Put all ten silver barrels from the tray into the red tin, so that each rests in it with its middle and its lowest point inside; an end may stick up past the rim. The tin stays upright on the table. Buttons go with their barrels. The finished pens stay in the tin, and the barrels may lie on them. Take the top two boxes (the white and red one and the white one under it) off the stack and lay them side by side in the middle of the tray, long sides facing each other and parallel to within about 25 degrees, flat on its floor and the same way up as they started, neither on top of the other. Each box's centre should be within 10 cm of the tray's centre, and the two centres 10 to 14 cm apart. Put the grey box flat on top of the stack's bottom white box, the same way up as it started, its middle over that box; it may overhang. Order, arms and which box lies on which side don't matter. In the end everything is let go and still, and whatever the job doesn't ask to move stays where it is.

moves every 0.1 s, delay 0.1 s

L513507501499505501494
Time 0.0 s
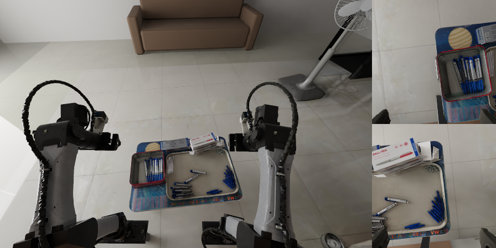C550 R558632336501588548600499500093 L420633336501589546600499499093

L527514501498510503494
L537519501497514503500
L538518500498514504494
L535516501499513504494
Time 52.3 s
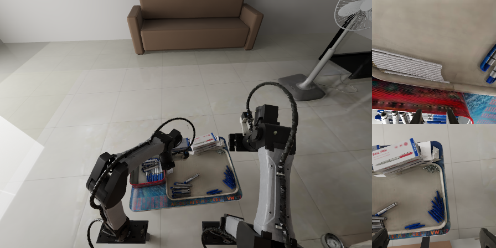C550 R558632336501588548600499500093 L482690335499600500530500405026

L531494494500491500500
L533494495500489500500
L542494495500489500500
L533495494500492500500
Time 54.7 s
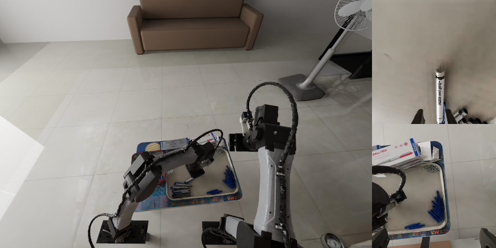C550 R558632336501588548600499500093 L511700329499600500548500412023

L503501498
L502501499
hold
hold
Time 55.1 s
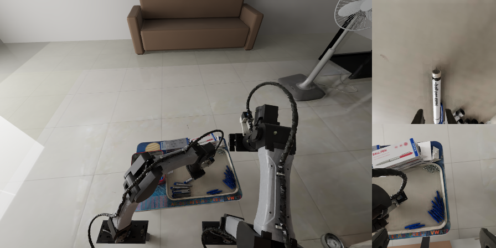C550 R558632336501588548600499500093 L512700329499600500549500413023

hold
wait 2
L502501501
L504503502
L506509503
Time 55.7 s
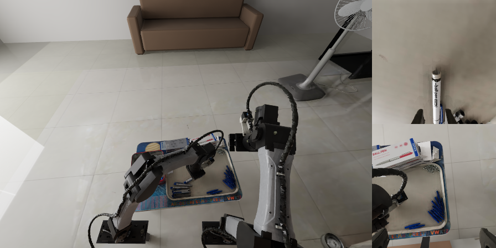C550 R558632336501588548600499500093 L512701329498600499549500413023

L508513504
L507513504
L506511504
L505507503
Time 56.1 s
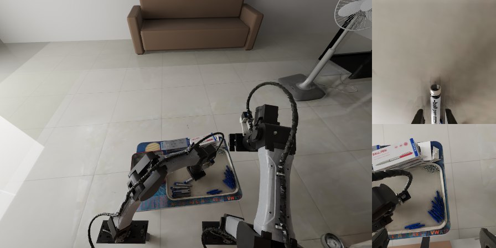C550 R558632336501588548600499500093 L513705329498600499549500413023

L502507501
L500507500
L499506499
L499504499
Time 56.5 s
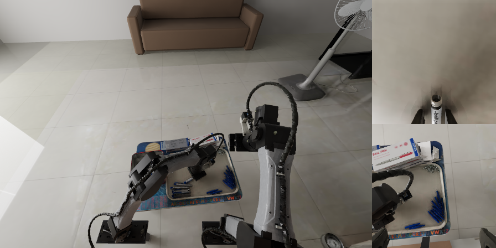C550 R558632336501588548600499500093 L514707330499600500549501413023

L499504499
L499504499500500500495
L499504499500500500495
L499504499500500500494
L498504499499500500494
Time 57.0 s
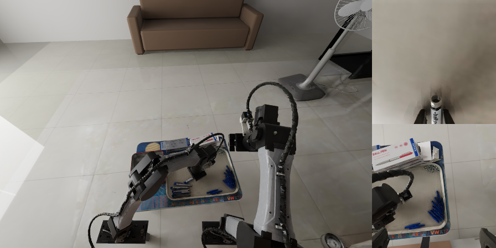C550 R558632336501588548600499500093 L515707330499600500549500413018

L498503499499500500494
L498503498499500501494
L497503498499500501495
L497503498499500501495
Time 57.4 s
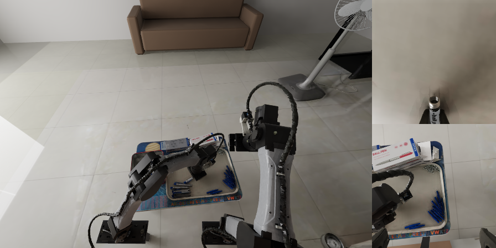C550 R558632336501588548600499500093 L515707330500600501549500413009

L497503498499500501495
L497503498499500501495
L497503498499500501495
L497503498499500501507
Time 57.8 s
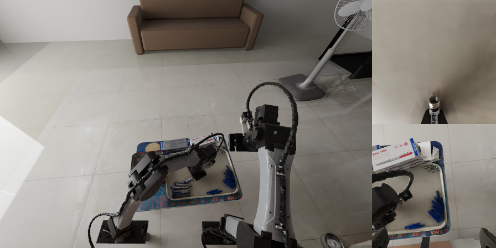C550 R558632336501588548600499500093 L515707330500600501549500413008

L497490498
L496476498
L493466499
L490457499
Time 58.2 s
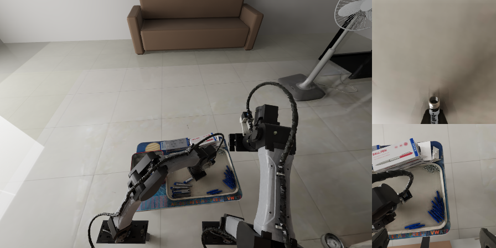C550 R558632336501588548600499500093 L513706329498600499549500413008

L488450503
L484445505
L487450506503501497500
L493458506503501496500
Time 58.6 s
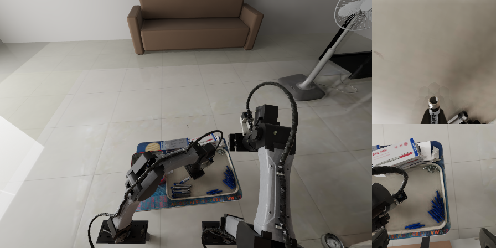C550 R558632336501588548600499500093 L509699329496600497550500414008

L499468504503502497500
L501474503502502497500
L502474503503502497500
L502474504503502497500
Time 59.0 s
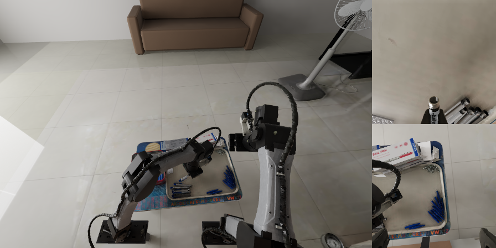C550 R558632336501588548600499500093 L508697329496600497550500413008

L502477504503501497500
L501482502502501497500
L499491501
hold
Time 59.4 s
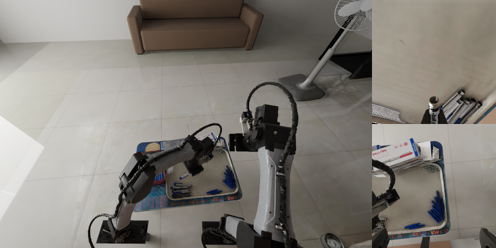C550 R558632336501588548600499500093 L509690330500600500549500413008

L499503501
L500504501
L501503500
L501503500
